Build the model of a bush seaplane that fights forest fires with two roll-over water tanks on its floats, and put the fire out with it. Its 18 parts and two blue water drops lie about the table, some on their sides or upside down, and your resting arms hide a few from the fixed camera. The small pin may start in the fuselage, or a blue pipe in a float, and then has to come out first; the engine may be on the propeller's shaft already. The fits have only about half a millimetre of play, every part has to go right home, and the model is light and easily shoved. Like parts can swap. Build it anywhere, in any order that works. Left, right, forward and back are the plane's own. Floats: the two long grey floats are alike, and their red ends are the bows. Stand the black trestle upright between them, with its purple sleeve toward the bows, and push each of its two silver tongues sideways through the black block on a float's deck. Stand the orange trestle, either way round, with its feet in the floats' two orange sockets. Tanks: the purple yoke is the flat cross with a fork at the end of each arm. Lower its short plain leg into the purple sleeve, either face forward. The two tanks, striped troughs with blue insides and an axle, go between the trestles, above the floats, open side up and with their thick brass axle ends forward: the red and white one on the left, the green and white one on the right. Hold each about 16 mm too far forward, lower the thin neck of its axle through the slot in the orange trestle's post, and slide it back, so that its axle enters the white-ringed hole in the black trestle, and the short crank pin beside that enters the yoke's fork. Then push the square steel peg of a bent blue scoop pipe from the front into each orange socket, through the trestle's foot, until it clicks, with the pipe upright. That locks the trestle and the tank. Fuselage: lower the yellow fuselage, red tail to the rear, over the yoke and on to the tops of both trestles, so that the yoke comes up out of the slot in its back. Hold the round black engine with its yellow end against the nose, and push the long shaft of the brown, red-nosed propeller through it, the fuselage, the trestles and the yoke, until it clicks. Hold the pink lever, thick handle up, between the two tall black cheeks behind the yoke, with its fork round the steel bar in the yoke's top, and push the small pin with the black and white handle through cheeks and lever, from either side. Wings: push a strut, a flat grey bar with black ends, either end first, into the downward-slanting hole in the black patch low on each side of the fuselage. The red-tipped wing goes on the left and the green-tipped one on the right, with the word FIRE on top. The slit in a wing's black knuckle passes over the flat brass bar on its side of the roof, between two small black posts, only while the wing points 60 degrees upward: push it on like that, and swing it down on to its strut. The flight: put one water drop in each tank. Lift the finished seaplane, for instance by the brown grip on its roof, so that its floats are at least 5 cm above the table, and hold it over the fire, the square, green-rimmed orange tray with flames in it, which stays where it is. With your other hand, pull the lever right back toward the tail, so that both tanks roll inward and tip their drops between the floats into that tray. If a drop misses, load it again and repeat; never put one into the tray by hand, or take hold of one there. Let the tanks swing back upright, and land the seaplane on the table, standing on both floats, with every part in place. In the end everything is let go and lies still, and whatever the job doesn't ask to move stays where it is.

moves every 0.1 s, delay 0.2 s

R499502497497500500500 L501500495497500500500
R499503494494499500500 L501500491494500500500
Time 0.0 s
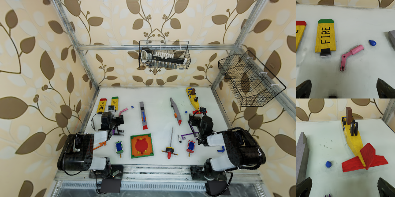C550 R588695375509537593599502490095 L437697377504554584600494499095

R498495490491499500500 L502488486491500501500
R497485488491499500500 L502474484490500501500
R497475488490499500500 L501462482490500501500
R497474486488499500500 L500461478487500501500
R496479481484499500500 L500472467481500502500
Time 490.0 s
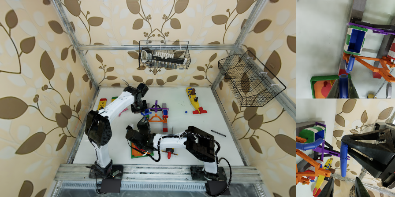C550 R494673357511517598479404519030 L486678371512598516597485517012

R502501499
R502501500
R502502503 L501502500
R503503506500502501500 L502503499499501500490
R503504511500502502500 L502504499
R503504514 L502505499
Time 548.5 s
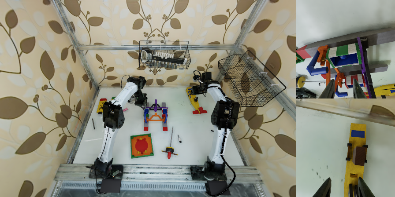C550 R593687426488583555598503519038 L491685386527596493527500596026

R513496526510507499500
R512493524510507499500
R510493522509506499500
R509497519507505498500
R507501517506504498500
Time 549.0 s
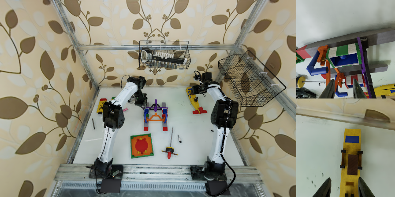C550 R595688430489580559599503514038 L491685386527596493527500596026

R507501517505504498500
R507497516506504498500
R506494516506504498500
R507491515507504498500
R507491515507504498500
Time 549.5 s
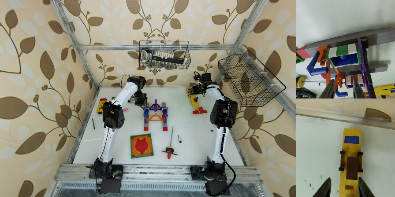C550 R595691431489581558599503514038 L491685386527596493527500596026

R507491515507504498500
R506491515507504498500
R506492514506504498500
R506493513505503499500
R505494511505503499500
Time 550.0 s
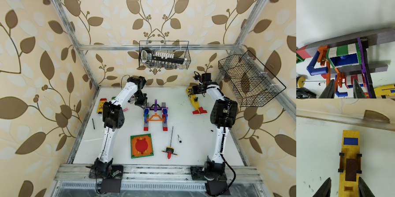C550 R595690431490580559599503513038 L491685386527596493527500596026

R505494511505503499500
R504494510504503499500
R504495509504502499500
R504495509504502499500
R504495509504502499500
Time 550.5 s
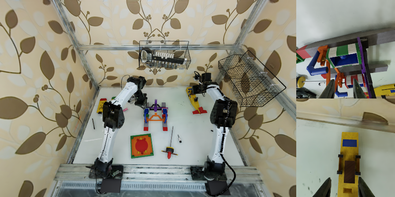C550 R596690432490579560599502513038 L491685386527596493527500596026

R504495509504502499500
R504495509504502499500
R504495508503502499500
R503496508503502499500
R503496508503502499500
R503496507503502499500
R503496507503502500500
R503496507503502500500
R503496507503502500500
R503496507503502499500
R503496507503502499500
R503496507503502499500
R503496506503502500500
R503496506503502500500
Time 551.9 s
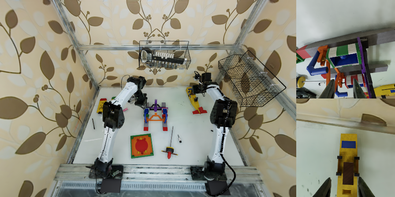C550 R596690433491579561599502512038 L491685386527596493527500596026

R502496506
R502497506
R502497506
R502497506
R503497505
R503497505
R503497505
R502497505
R502497505
R502498505
R502498504
R502498504
R501501505
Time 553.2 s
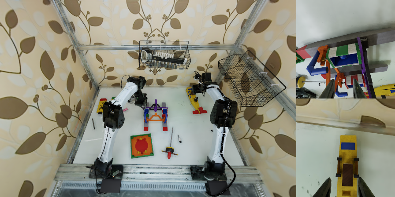C550 R596689434491578562599502512038 L491685386527596493527500596026

R500503507
R501508508502502499500
R502511509502502499500
R502510508502503499500
R502510507
R501511506
R500513505
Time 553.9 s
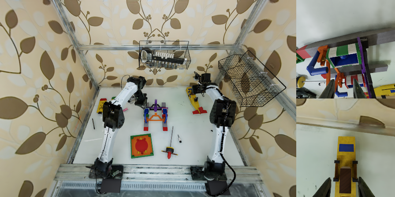C550 R597691435493577563599501510038 L491685386527596493527500596026

R499513504
R499512503
R499511502
R498510501
R499509501
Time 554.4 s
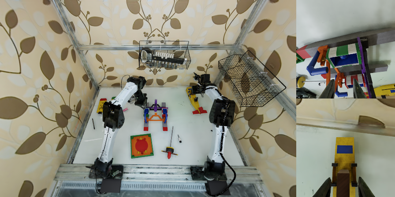C550 R597694437493577564600501509038 L491685386527596493527500596026

R499507501
R498506501
R498506501
R498506501
R498506501
R499506501
R498506501
R498506501
R498506501
R498506501
R498506501
R498506500
R498505500
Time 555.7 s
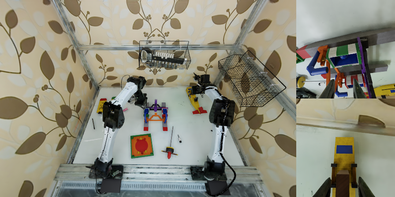C550 R597695437494577564600501509038 L491685386527596493527500596026

R499502500
hold
hold
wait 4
R500500500499500500461
R500500500499500500461
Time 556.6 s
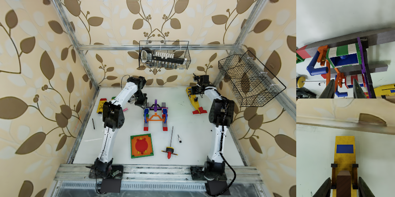C550 R597696437494577563600501509038 L491685386527596493527500596026

R500500500499500500483
R500500500499500500484
R500499500499500500484
R500500500499500500484
hold
hold
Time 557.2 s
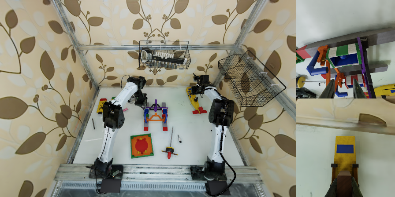C550 R597696437494577563600501508016 L491685386527596493527500596026

hold
hold
hold
hold
hold
hold
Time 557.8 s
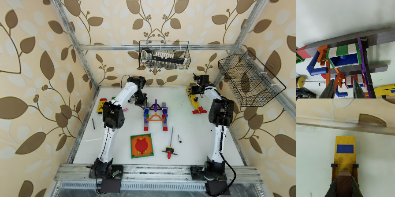C550 R597696437494577563600501508016 L491685386527596493527500596026

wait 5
R499498498 L502496497502503499500
R499496497 L504491493504506499500
R499488496499499500490 L506480483508513499506
R499480495 L508466476513518498506
R491474493498495499490 L509452471517521497507
R484470493500492499490 L510448470520523496500
R484471496502491498490 L506461478516518497500
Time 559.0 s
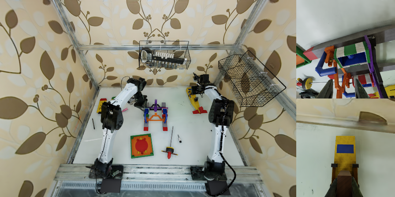C550 R597695436494579561600501508016 L491684380526596492536498593032

R474471493503487498490 L503471479514517499500
R465469489504482498490 L502476479513517499500
R461468487504481498490 L501479478513516500500
R455467482504478499490 L502474477514517499505
R455467480504477499490 L503473478516517498505
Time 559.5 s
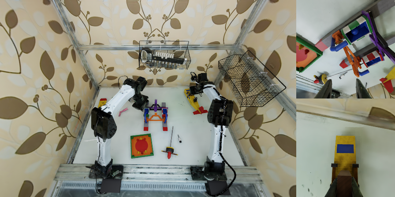C550 R590694432491583555598499518016 L492672370528596500555484582034

R460467480505478500490 L502476480515516498500
R461465479505478500490 L503479481515517498500
R461464478506478500490 L505481483516517499500
R463464479507479500490 L505483485515517499500
R464458478509479500490 L505484485516517499500
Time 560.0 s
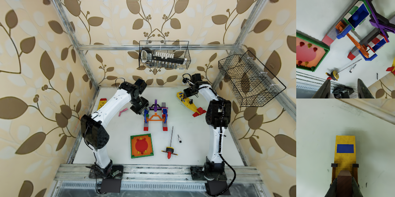C550 R575693424480586546591499541016 L492664360530595507569474568039

R466451477510479501490 L505483485516517498500
R471450479511481501490 L504485486516516498500
R474444479513482501490 L505484487516516498500
R477442477514482501490 L505485489516516498500
R478440475514483501490 L505486488516516498500
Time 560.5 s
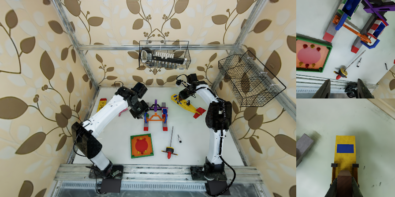C550 R563687414472587541580498560016 L493661352532594512580466549039

R483448482513486502490 L504488493513512498500
R484449481513486502490 L504488492513512498505
R484451478513486501490 L504488492514512498505
R483449472513484500490 L503489488515514498500
R484452477512486501490 L503488491514512497500
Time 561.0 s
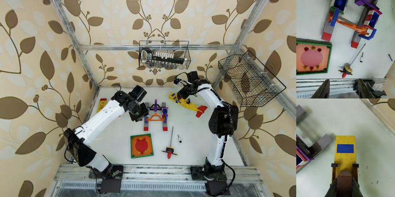C550 R557674405467585542569491571016 L493659347535592517587462531043

R484450476514486502490 L503487493514512497500
R485452473514486502490 L504488493515512497500
R484451467514484501490 L504489489516514497500
R486454474513486502490 L504489492514512497500
R485455472514485502490 L503487493515512497500
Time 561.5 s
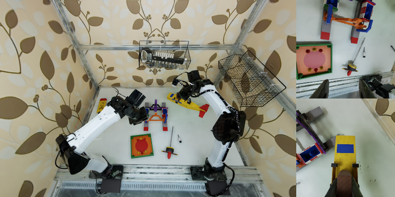C550 R552665396464583543560485579016 L493657342538590521590459516043

R485459469513484502490 L503488493516513497500
R483460464513482502490 L503490489516514497500
R477463460512479502490 L502489486518516497500
R473468459512476502490 L502488486520518497500
R477476467510479502490 L503489490518515497500
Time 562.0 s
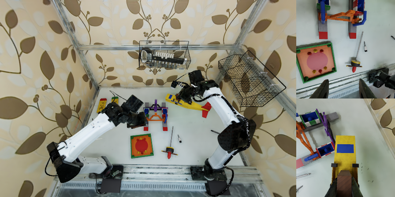C550 R548655385459581543546478586016 L492656336542587525591458497043

R475483467508477502490 L503490491519516496506
R474486466507476502490 L503490490520517496505
R477486471507479502490 L503491492518514496500
R476485467507477503490 L503489491519515496500
R476484464507476504490 L503490491521516496500
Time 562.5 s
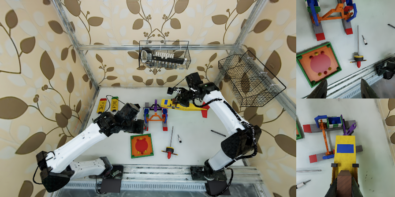C550 R539653373452581533524476594016 L490656329547583529587460473048

R480484469507479504490 L504492493518513496500
R479485464506477505490 L503491492519514495500
R479485461506475505490 L504491492521515495500
R483486466506479505490 L504492494518513495500
R482485462505478506490 L506491494520514494506
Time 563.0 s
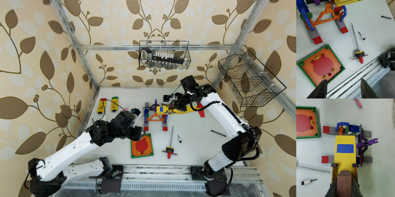C550 R531653361447582520498475597016 L489657322554577533580466450048

R482486459505476507490 L508492496522514493506
R485486466505480507490 L508494497519512494500
R485491463501481507490 L512496498521513493505
R486496461498482507490 L517499501523514492505
R488507459491485506490 L521508499525517492506
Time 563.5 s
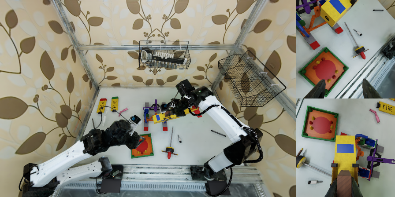C550 R526654350444583508478476594016 L488659318560571536571473434055

R491515458485489505490 L522507499526517491500
R494509469488493506490 L521496502522513490500
R496513470486495505490 L521494502522512489500
R495516470484497504490 L522495501522512488500
R495514473485497504490 L519497500520510489500
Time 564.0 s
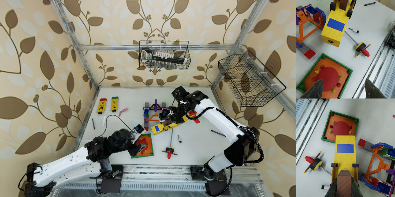C550 R524662338446583488466491594016 L492669316568563537556488418061

R493512473485497504490 L521498502517508490500
R492509475486498505490 L523494505515506490500
R492507476487498505490 L522492506512505490500
R488498480492496506490 L518492506509503491500
R485490485497495508490 L516489506507502491500
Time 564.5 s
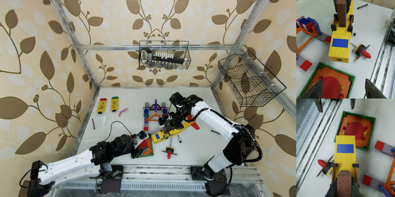C550 R524669330449582475464505593016 L495675315573557537547498412061

R483486487500495509490 L514488506506501491500
R484485489501495509490 L512489505505501492500
R486484492501497509490 L510489504505501493500
R487482495502497510490 L508489502505501493500
R487480496502497510490 L507489502504501493500
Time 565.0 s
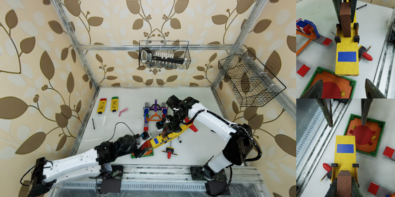C550 R521670326451582470459508591016 L499678316574556538545500411061

R486479496503497511490 L506489502504501493500
R486479495503496510490 L506488502504501493500
R488482496502497510490 L506489501504501494500
R490482497502498509490 L506489501504501494500
R492484497501499509490 L506488502504501494500
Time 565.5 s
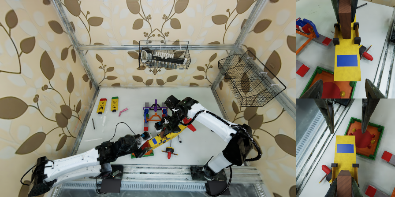C550 R518668325450582471456505590016 L499678316573557537545500411061

R493485497501499509490 L506488502504501494500
R493485497501499509490 L506488501504501494500
R493485497501499508490 L506488501504501493500
R493485496500499508490 L506488502504501493500
R494485496500499508490 L506488502504501493500
R494485496500499508490 L506488501504501493500
R494485496500499508490 L506488502504501493500
R493485496500499508490 L506488502504501493500
R493485496500499508490 L506488501504501493500
R494486497501499508490 L506488502504501493500
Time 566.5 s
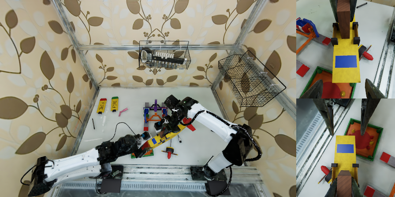C550 R518668325450581471456504590016 L499678316573557537545501411061

R494486497501499508490 L506488502504501493500
R494486497501499507490 L506488501504501493500
R495486497501499507490 L506488502504501493500
R495486497501499507490 L506488502504501493500
R495486497501499507490 L506488502504501493500
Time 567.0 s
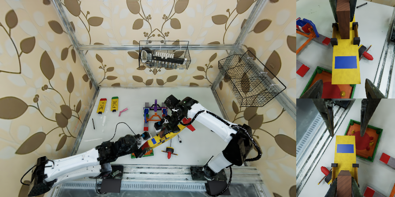C550 R518668325449581471455504589016 L499678316573557537545501411061

R495486497501499507490 L506488502504501493500
R495486497501499507490 L506488502504501493500
R496487497501499506490 L505488501504500494500
R497490498501499505490 L505489501503500495500
R498495500500499503490 L504492501502500496500
L502495501
L502496500
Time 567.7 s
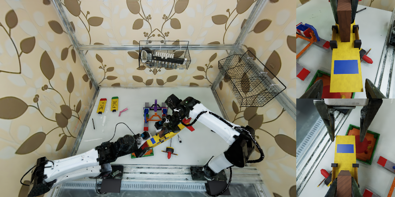C550 R517665324445578471455502589016 L500677317576553539545501411061

L502497500
L502498500
L502498499
L501498499
L501498499
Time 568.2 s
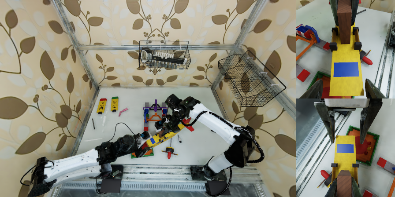C550 R517664324444578470455501589016 L500676317576552539545501411061

L501498500
L501498499
L501498499
L501498499
L501498499
L505497500500500498500
R501500501 L509497501500499496500
R501499501 L514499503500499496500
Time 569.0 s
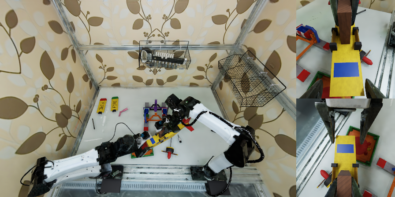C550 R516664324444578470454501589016 L500676317576552539545501411061

R502498501 L515500504500498496500
R502499501 L513501504500498496500
R502500500 L511500503500498496500
R502501499 L509498504500499496500
R502501499 L510499504500499497500
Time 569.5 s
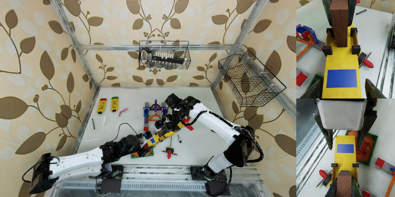C550 R516664325444577471454500589016 L504678318576551539545501411061

R502501498 L508500503
R502501498 L507501502
R502500498 L506501503500499498500
R502500498 L505501502
R502500498 L504500501
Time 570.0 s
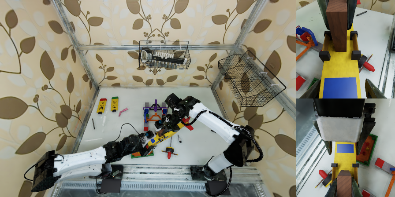C550 R516664325444577471454500589016 L506679319577550540546500411061

R502501498 L502498501
R503501498 L502498500
R502501498
R502501499
R502501499
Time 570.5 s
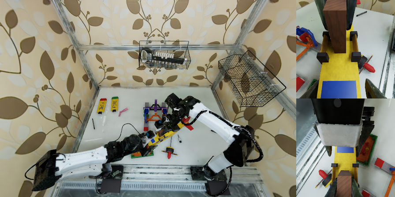C550 R516664325444577471454500589016 L507679319577550540546500411061

R502501499
R502501499
R502501499
R502501499
hold
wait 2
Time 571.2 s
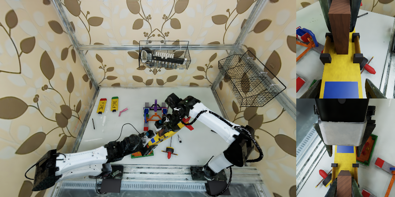C550 R516664325444577471454500589016 L507679320577549541547500412061

hold
hold
L500501500500500501460
L500501500500500501460
L500500500500500500460
L500500500500501500460
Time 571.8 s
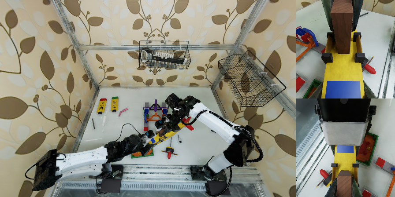C550 R517664325444578470454501589016 L507679320577549541547500412044

L500500500500501500460
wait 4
R500501499500500500514
R500501499500500500509
R502499499500500499507
R505499499 L502495501
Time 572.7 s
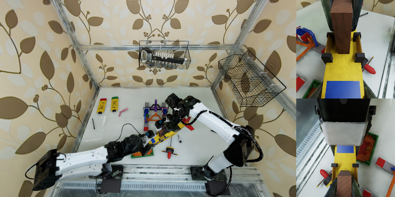C550 R516664325444577470454501589026 L507681320576551540547500412045

R509494501 L503489502502500497490
R513488503501500498500 L504488503502499497490
R516482506 L504488503502499497490
R517480506 L504488503502499497490
R514485504 L504488503502500496490
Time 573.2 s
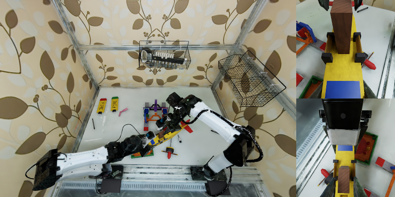C550 R518661326443577470454501589025 L506682319575553539546500411045

R511491503499499498500 L504488503502500496490
R508498501499499497500 L504488502502500496490
R506502500499499497500 L504488503502499496490
R504503499 L504488503502499496490
R503503500 L504488503502499496490
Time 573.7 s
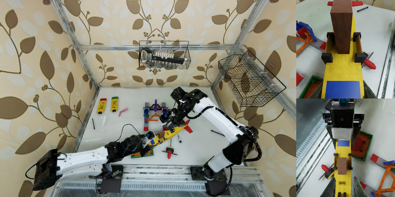C550 R522655328442576472455499589025 L506682319575553539546500411045

R503503501 L504488502501500496490
R502503501 L504488502501500496490
R502503501 L504488502501500496490
R502503501 L504488503502499496490
R502502501 L504488503502499496490
R502502501 L504488503502499496490
R502502501 L504488502501500496490
R502502501 L504488502501500496490
